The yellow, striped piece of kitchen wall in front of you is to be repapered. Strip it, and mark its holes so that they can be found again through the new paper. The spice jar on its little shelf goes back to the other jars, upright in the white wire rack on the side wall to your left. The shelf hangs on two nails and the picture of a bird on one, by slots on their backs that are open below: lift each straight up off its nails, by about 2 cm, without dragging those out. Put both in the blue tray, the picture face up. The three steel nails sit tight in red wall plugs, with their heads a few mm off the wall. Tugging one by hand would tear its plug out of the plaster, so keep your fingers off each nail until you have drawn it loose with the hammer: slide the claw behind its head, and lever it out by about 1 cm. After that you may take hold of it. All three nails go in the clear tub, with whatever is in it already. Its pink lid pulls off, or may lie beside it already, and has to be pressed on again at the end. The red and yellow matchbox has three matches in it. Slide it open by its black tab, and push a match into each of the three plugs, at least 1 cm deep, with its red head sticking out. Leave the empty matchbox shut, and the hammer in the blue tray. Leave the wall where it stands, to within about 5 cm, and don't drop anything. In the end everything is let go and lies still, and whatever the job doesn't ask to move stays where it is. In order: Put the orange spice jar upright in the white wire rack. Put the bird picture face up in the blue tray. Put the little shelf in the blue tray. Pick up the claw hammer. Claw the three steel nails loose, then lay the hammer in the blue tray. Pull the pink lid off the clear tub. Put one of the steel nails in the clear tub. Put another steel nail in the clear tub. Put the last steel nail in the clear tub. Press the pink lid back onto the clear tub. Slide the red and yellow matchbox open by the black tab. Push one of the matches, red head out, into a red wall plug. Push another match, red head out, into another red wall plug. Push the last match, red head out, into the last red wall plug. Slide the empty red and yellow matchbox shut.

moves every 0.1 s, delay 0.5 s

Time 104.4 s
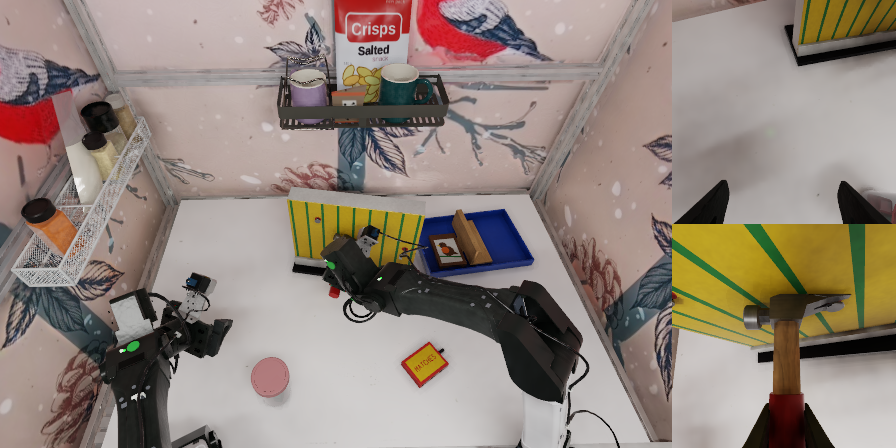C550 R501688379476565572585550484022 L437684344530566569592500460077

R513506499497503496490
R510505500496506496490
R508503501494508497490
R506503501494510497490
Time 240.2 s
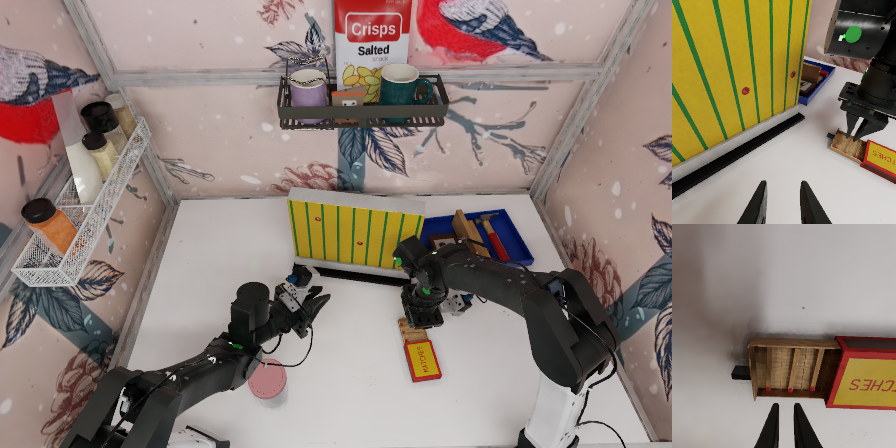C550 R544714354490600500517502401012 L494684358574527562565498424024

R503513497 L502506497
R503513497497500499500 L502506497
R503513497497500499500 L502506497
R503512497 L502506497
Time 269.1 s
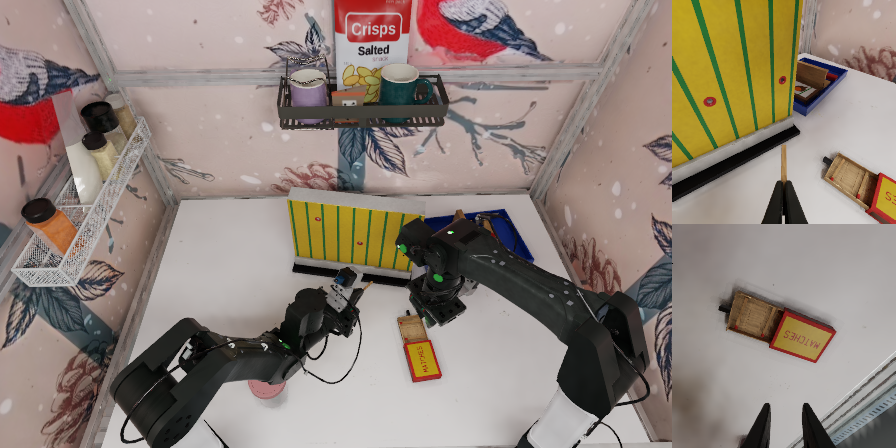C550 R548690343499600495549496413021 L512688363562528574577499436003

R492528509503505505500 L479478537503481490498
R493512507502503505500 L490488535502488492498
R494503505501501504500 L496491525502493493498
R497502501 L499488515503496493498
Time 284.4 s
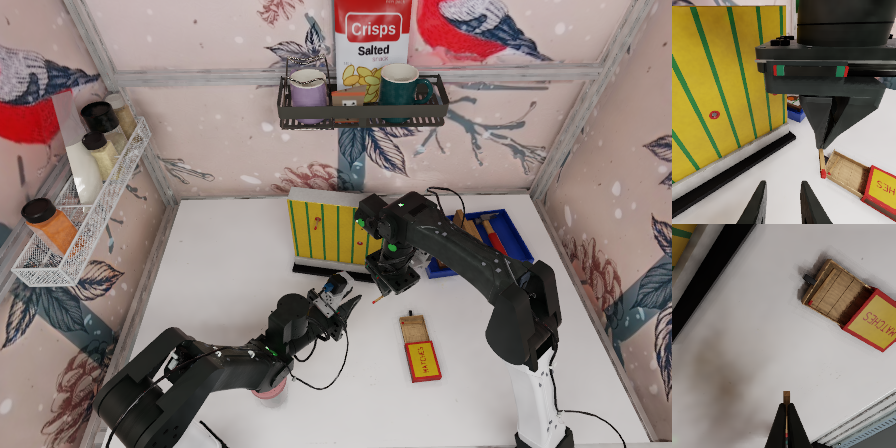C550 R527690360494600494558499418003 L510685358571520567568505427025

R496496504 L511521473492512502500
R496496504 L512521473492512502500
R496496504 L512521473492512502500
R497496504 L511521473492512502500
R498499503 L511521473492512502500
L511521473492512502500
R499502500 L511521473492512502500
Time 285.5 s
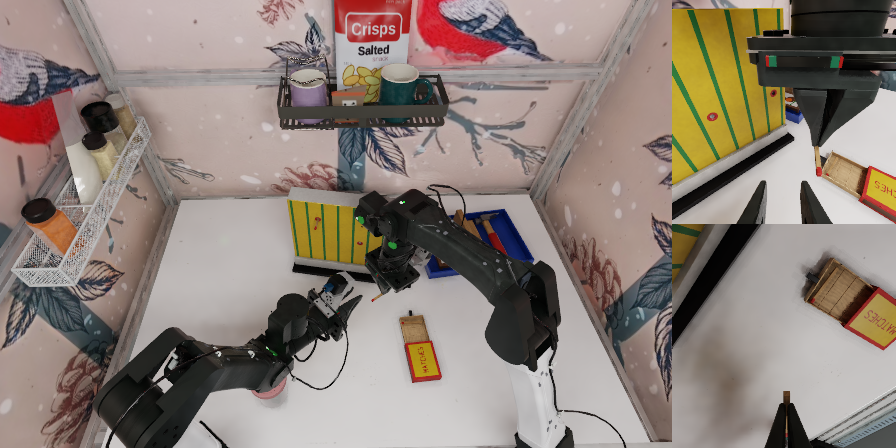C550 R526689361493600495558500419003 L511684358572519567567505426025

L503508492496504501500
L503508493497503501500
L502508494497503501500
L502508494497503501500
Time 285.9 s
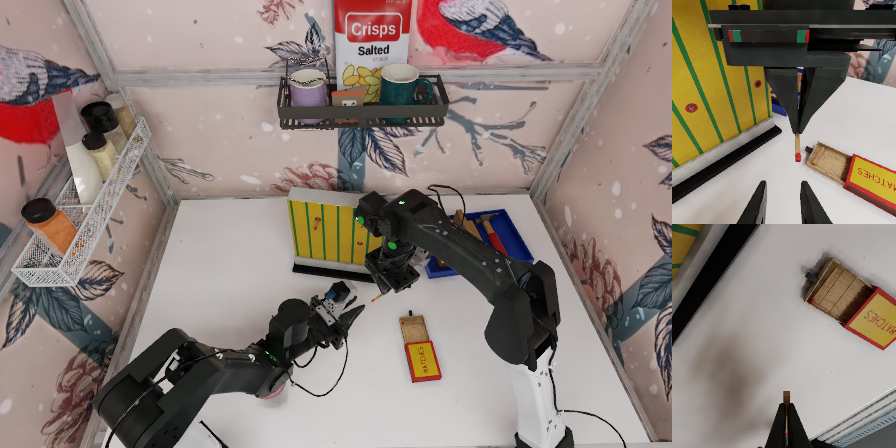C550 R526689361493600495558500419003 L512687354576522561562503422025

L502508494497503501500
L502507494497503501500
L502507494497503501500
L507507499497503501505
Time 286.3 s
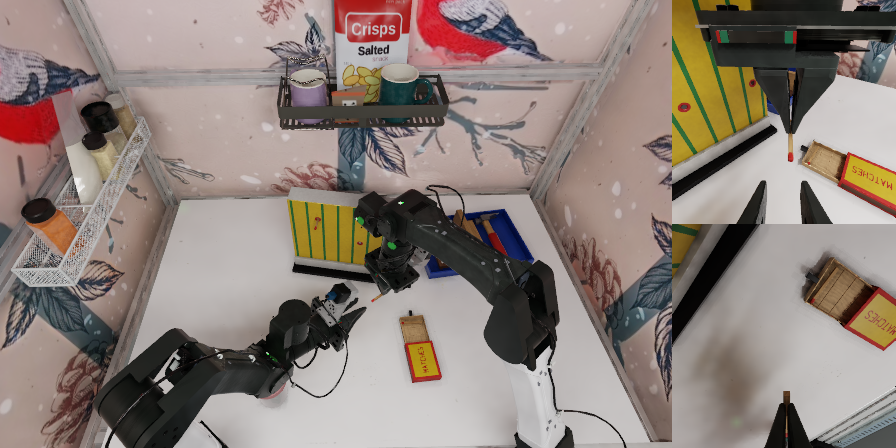C550 R526689361493600495558499419003 L513688353577522560561502421025

L512506503497502501505
L517505507497502501500
L521499510
L520497512
L519499512
L513501508
L508502504
L503502501
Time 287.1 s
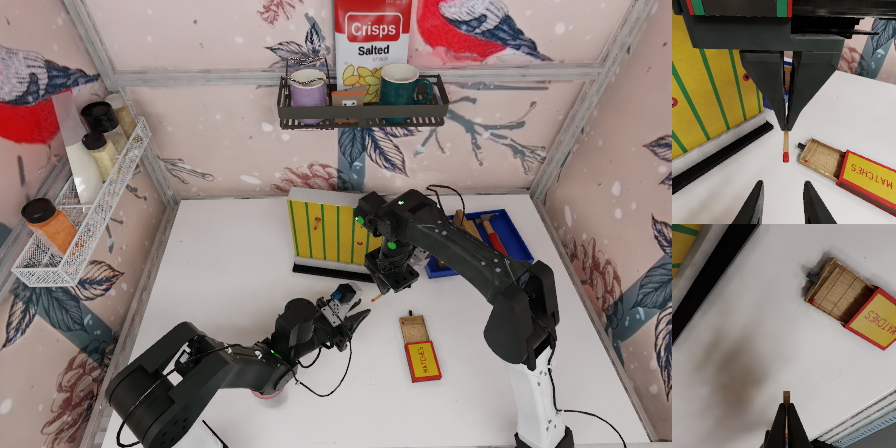C550 R526689361493600495558500419003 L516690354578524558560500420029

L503502500
L503502500
L503501500
L503501500
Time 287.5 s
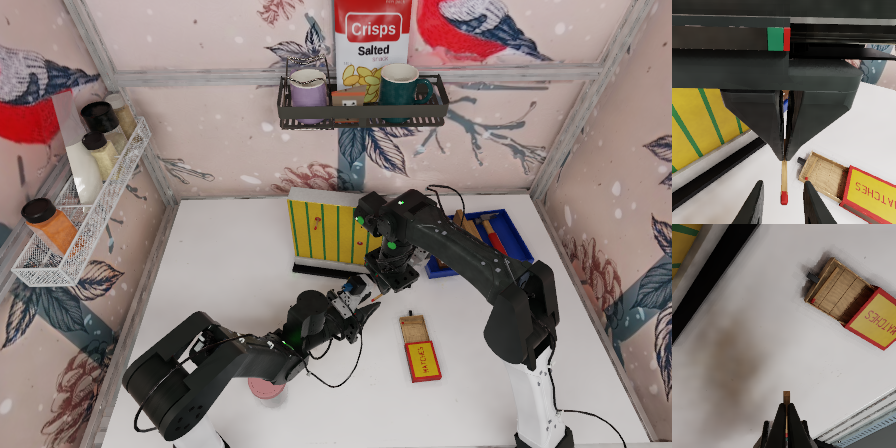C550 R526689361493600495558500419003 L521689357578524558560500420029

L503501500
L503501500
L503501500
L503500500
L503500500
L503499500
L503499501
L503499501
L503499501
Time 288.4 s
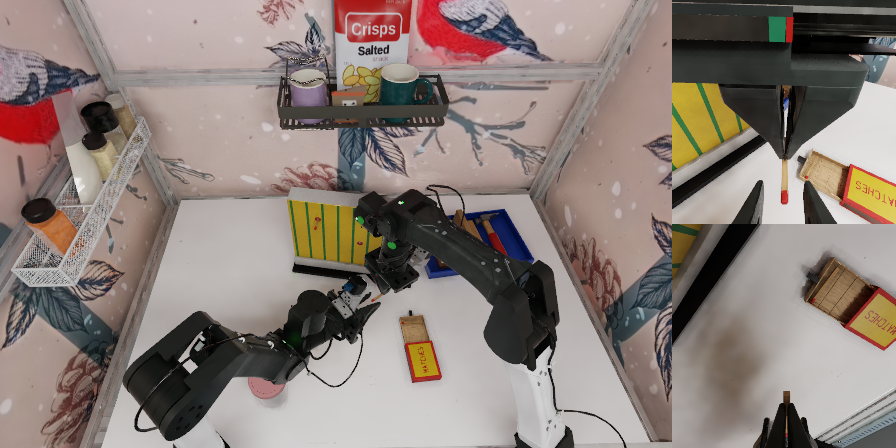C550 R526689361493600495558500419003 L520689357578525558560500420029

L503499500
L503499500
L503500500
L503500501
L503499501
L502499501
L502499501
L502500501
L502500501
L502500501500501500471
L502499501500501500471
L502499501500501500489
L502500501
L502500501
L502499501
L502499501
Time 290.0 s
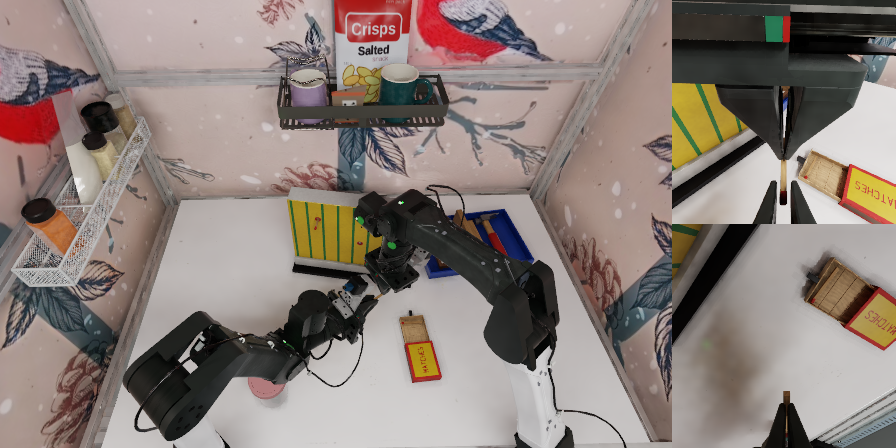C550 R526689361493600495558499419003 L521689357578525558560500420007

L502500501
L503500501
L502499501
L502499501
L502499501
L502500501
L502500501
L502499501
L502499501
L502500501
L502500502
L502500502
L502500502
L502500501
L502499502
L501500501
L501500501
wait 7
R500500501500500501522
R500500501500500501522
R500500500500500500516
hold
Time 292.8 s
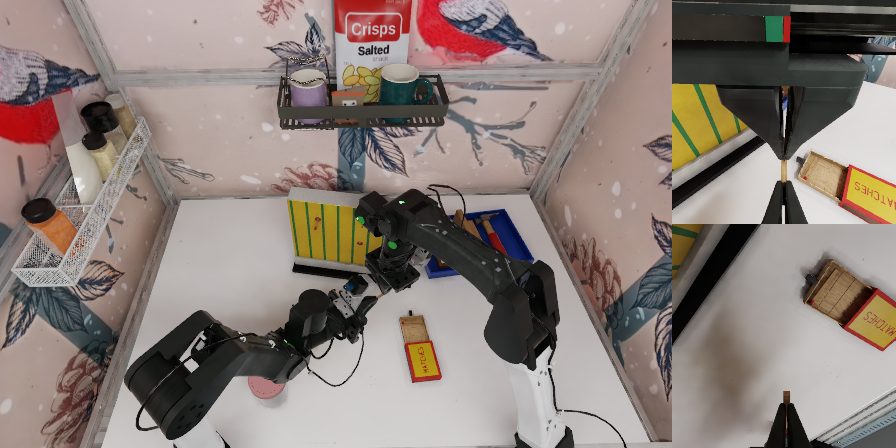C550 R526689361494600494558499419003 L521689357578525557559500419003

R501500498
R502500499
R509488501501499497500
R516476504502499495500
R531479485502498495500
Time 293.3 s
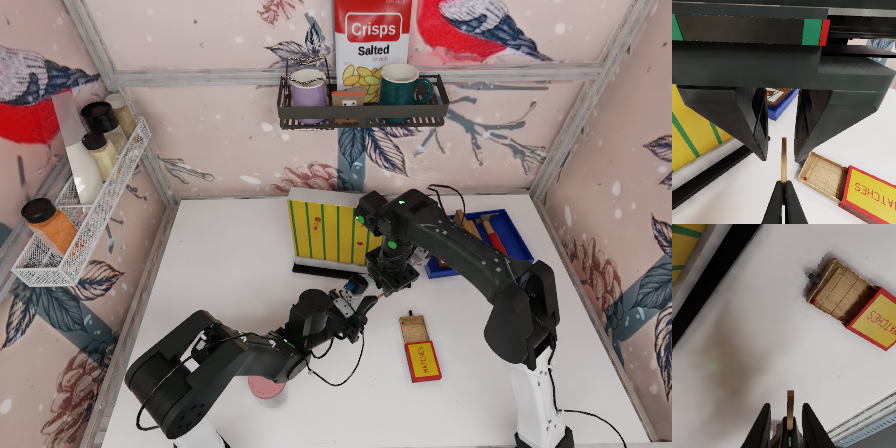C550 R526689361493600495558500418023 L521689357578525557559500419003

R545491464500498494500
R555502446499498494500 L496500511499488498498
R550497448504498498500 L491502521497475496498
R537506476506507502500 L486502532496463493498
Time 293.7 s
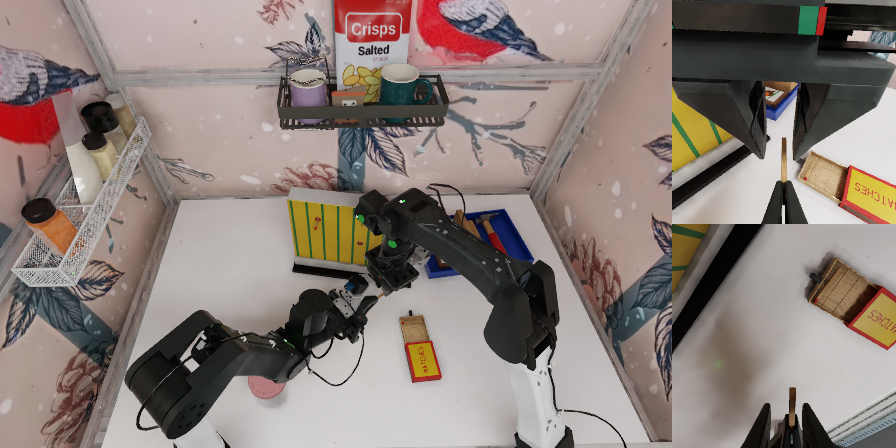C550 R525687362492600496557502418023 L521689357578525557559500419003

R528521501506516503500 L481499539496456491498
R515538530504526503487 L476495546497451490498
R506547543502532503487 L472493548498449489498
R498555542502528503493 L473497548498454491498
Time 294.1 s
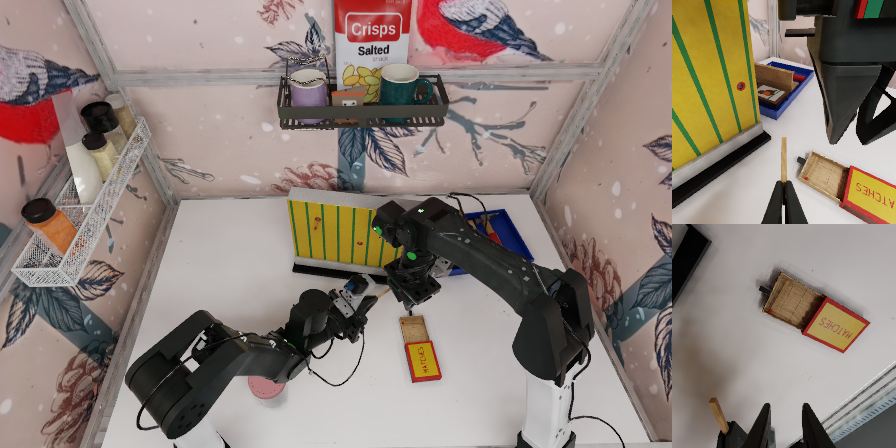C550 R538687350498600492556494417023 L521690358576525560562499421003

R496563534501524503500 L473503545496459493498
R496558518501515503500 L477506540496470496498
R496549510502508503500 L483506536497479498498
R496528505503503502500 L485507523498487500498
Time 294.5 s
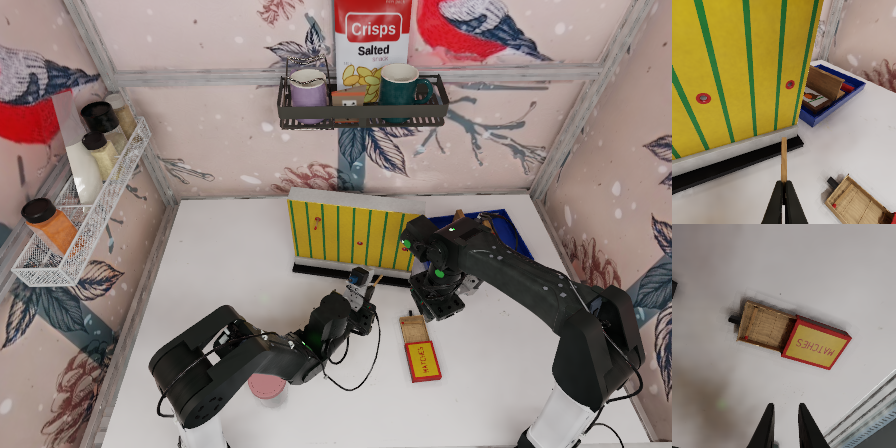C550 R548694349495600496540498408015 L520691368551525582585492449003

R497513504503501502500 L487508513498491501498
R499504502 L489507503498494501498
R501503498 L492505502499496501498
R503503495 L493504502499496501498
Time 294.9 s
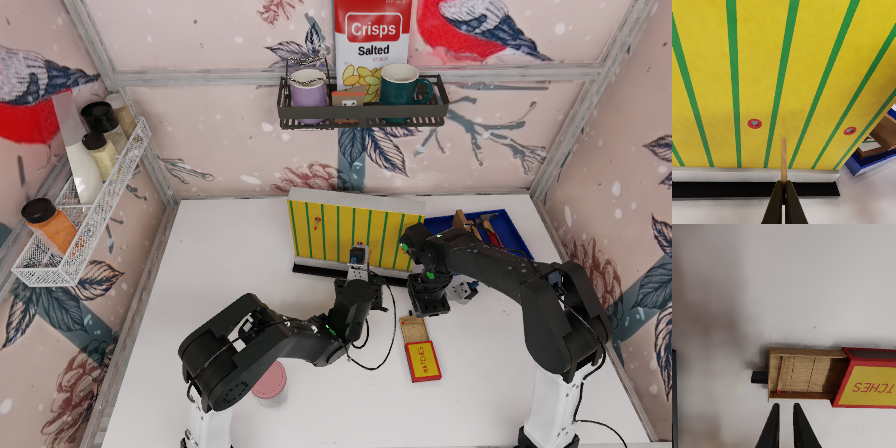C550 R548713359493600496517497402011 L517689381524523594597485480003

R503503493 L494503502500496501498
R503502494 L494503502500496501498
R503501495 L494503502500497500498
R503501495 L494503502500497500498
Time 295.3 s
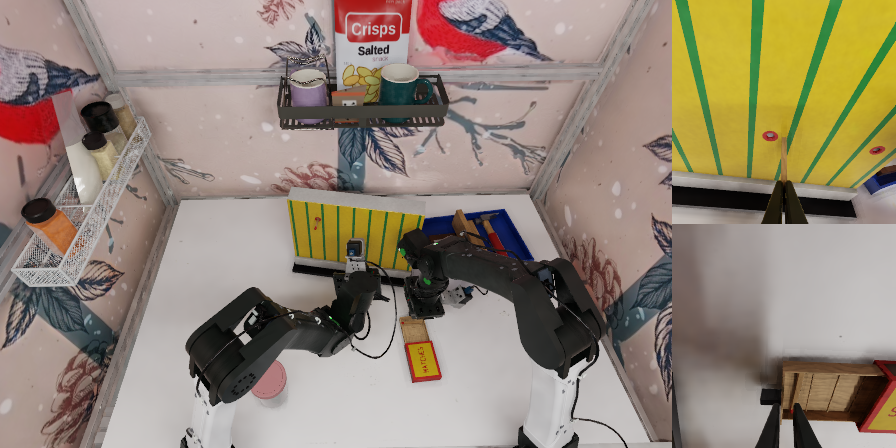C550 R546717361491600500515501401011 L515690385518524595598484486003

R503501495 L494503502500497500498
R502501494 L494503502500497500498
R502501494 L494503502500497500498
R503501495 L494503502500497500498
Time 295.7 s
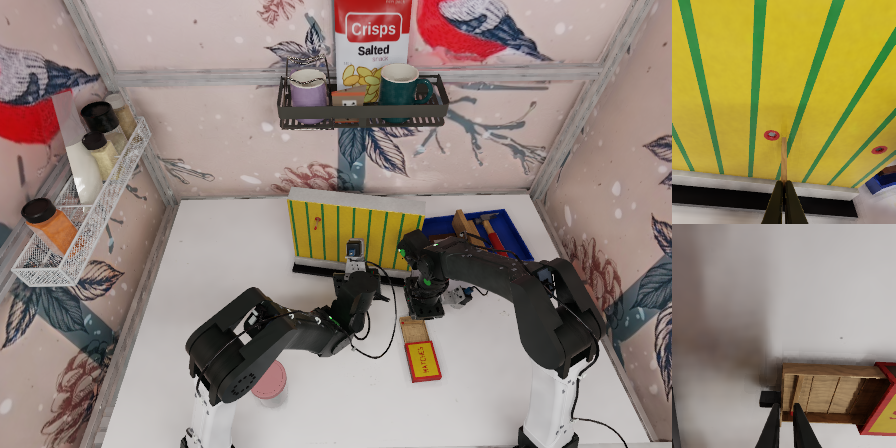C550 R546718361491600500514501401011 L515691385517525595598484487003

R503501495 L495503502
R503501495 L495502501
R502501495 L497500501
R502501495 L498499500
R503501495
R503501495
R503501495
R502501495
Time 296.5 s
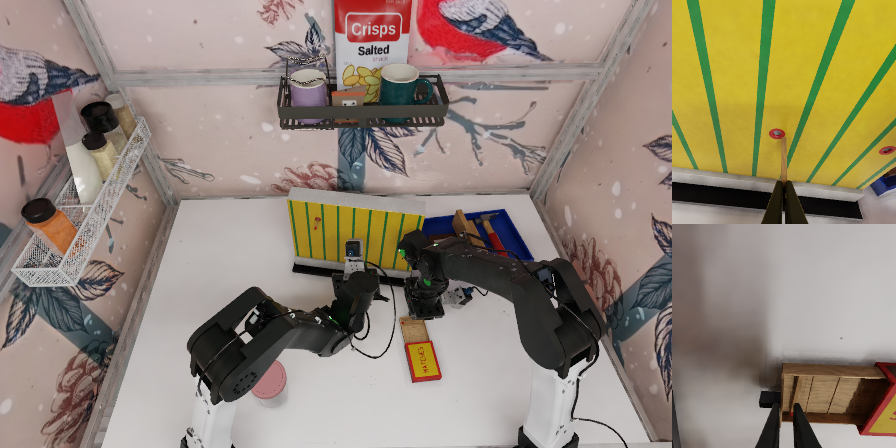C550 R546718361491600500514501401011 L514691386515525596598485488003

R502501495
R502500495
R502500496
R502500496
R502500496
R502500496
R504500495498499499500 L502501499499501500498
R505499494497499499500 L504502499499503500498
R506499494497499498500 L501502501499502500498
R505499492497499498500 L499502502
R506499492497499498500 L497502503499501500498
R505499493497499498500 L497502503499500500498
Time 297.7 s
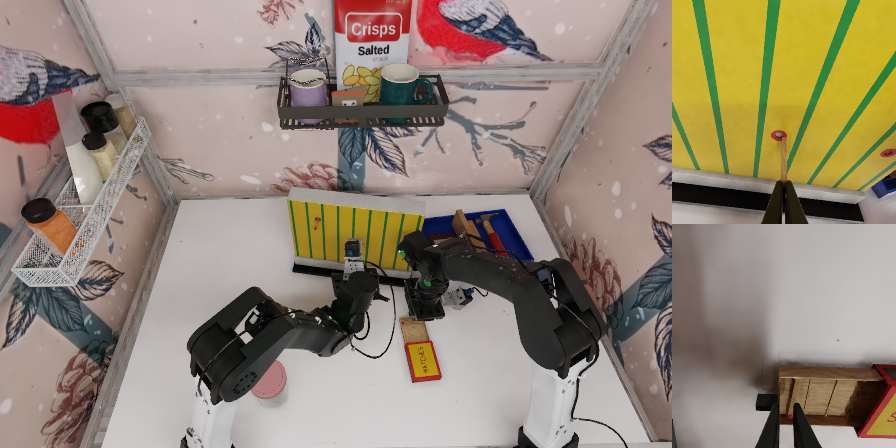C550 R547718361491600499515501401011 L514691386514524596598484489003

R505499493497499498500 L497502503
R505499494497499499500 L498502502
R504499494497499499500 L498502502
R504499495 L498502502
R504499495 L498502502
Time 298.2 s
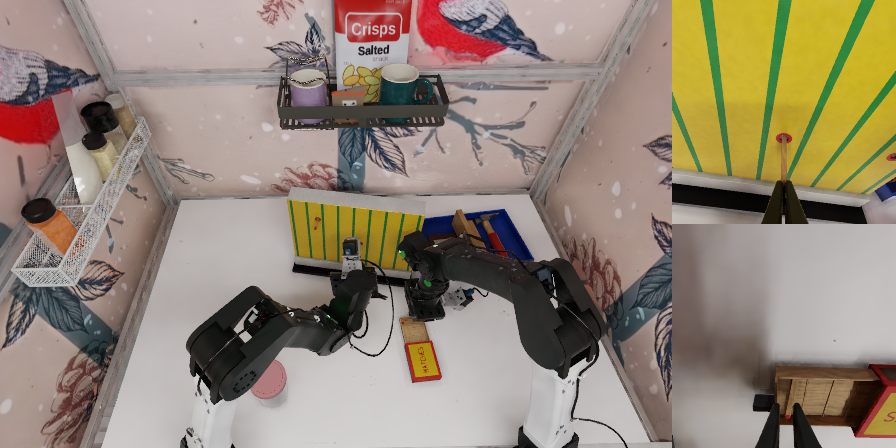C550 R547718360491600499515500401011 L512691387514525596598484490003

R503499495 L498502502
R503499495 L498502501
R503499495 L498502500
R503499495 L498502500
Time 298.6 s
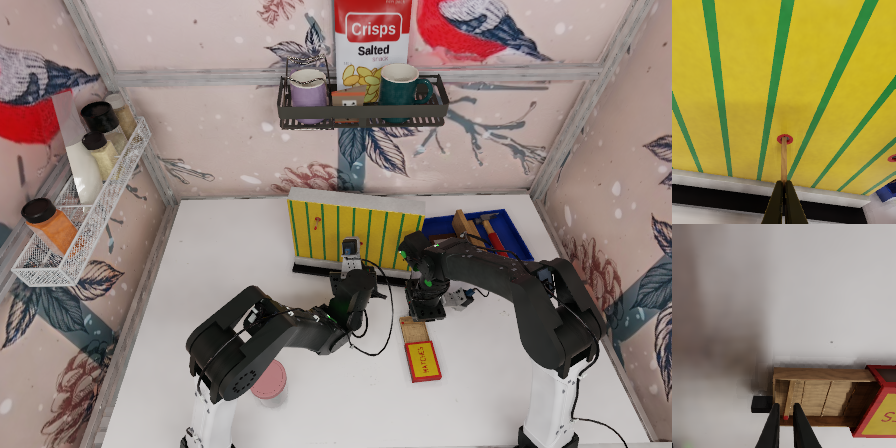C550 R547718360491600498514499401011 L512691387514525596598484490003

R503499495 L499502500
R503499496 L498502500
R502499497 L498502500
L499502500
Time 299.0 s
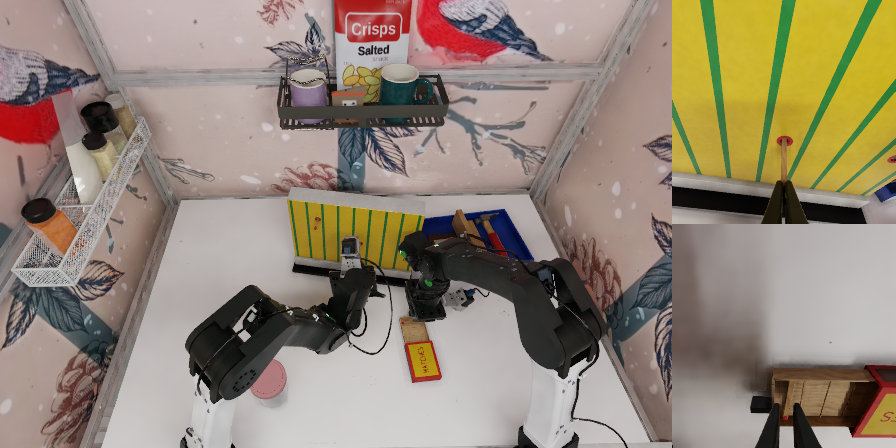C550 R547718360491600498514499401011 L512691387515525596598483489003

L498502500
L498502500
L498502499
L499502499
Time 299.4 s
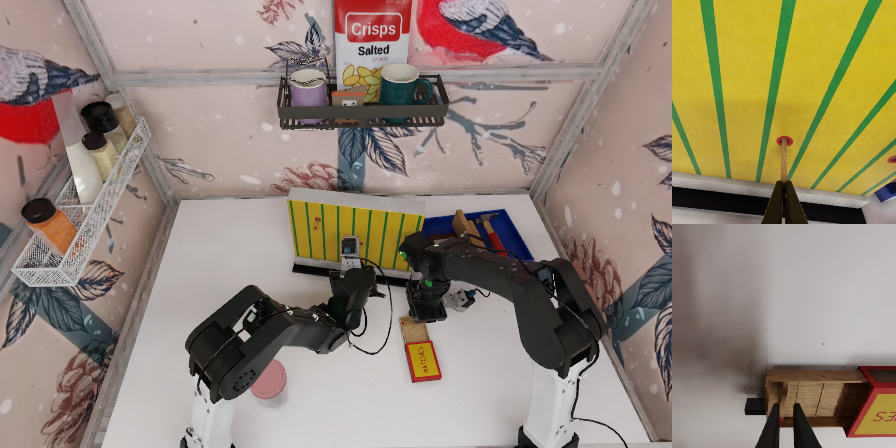C550 R548718359492600496514497401011 L512691387515525596598483489003

L499502499
L498502500
L498502500
L499502499
L498502499
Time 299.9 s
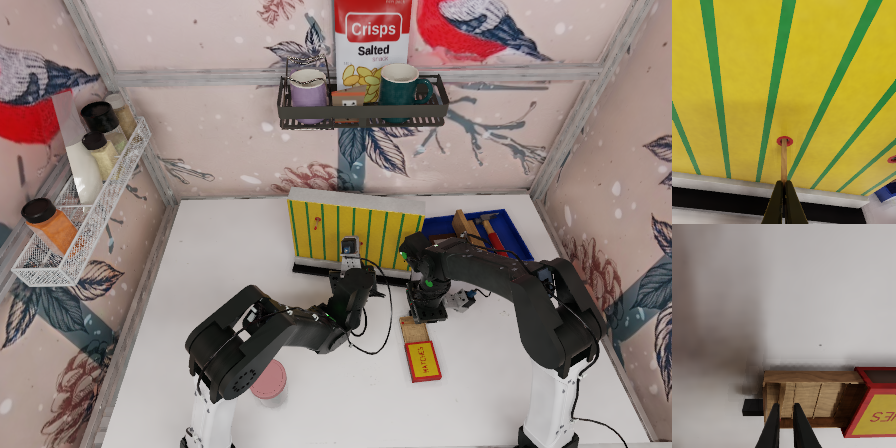C550 R548718358492600495515496401011 L512691387515525596598483489003

L499502499
L499502500
L498502500
L498502499
R501499502 L500497502501500500498
R502500503 L501491504502500498498
R502500503 L500492505503502505498
R501500503 L500492505504503511498
R500503502 L499492505505504517498
R499506502 L499492505506504520498
R499509502 L500495503505502521498
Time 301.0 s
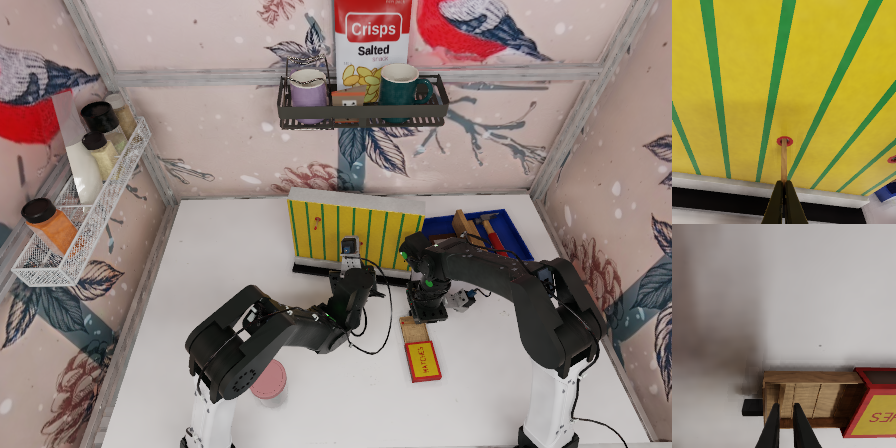C550 R548718358492600495515496401011 L512691387516525596598483488003

R499511502 L500499501505500520498
R499511501 L501501503504498517498
R500511500 L502503504504497515498
R500511499 L502502507503497511498
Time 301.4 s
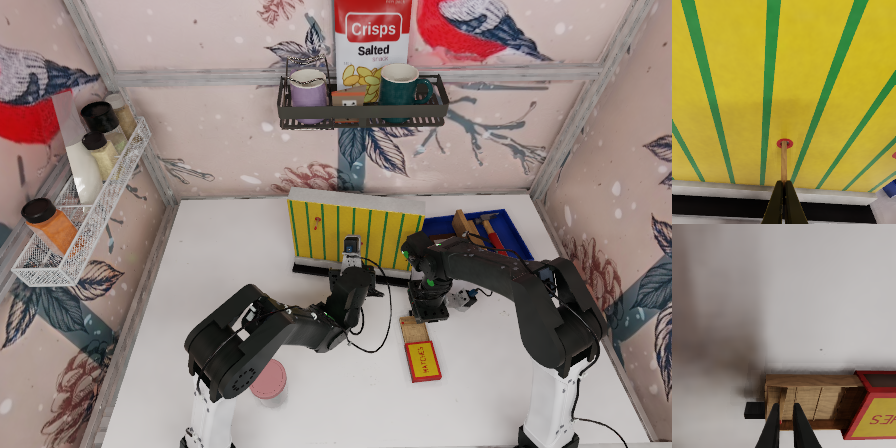C550 R549718359492600495515496401011 L512691388517525595599492485003

R500510499 L502502507502498508498
R500510499 L501502506501498506498
R501510498 L501501507500498504498
R501510498 L502501509500499503498
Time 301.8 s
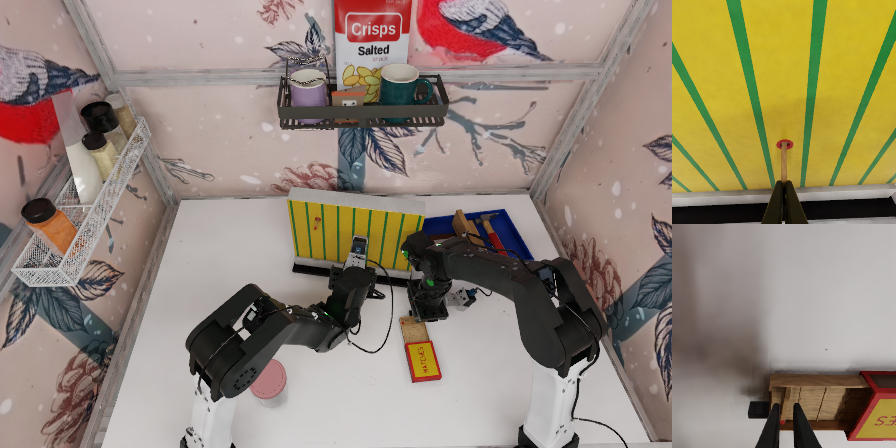C550 R549719359492600496515498401011 L512691389515524596598508483003

R501510498 L502501508500499503498
R500509499 L502502505500499503498
R500509499 L501502503500499503498
R500508499 L501502502500500503498
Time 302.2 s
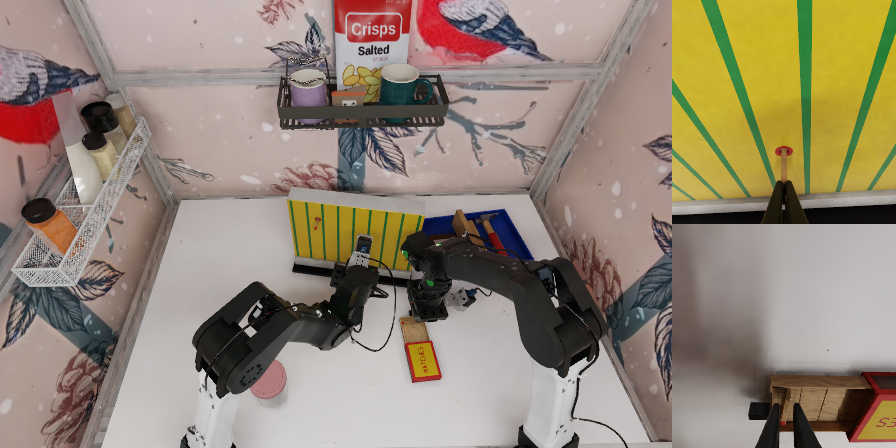C550 R549719360492600496515498401011 L512691390513523597598514484003

R500506499 L501502502499500503498
R500506499 L501502502499499503498
R500506499 L501502502499499503498
R500506499 L501502502499499503498
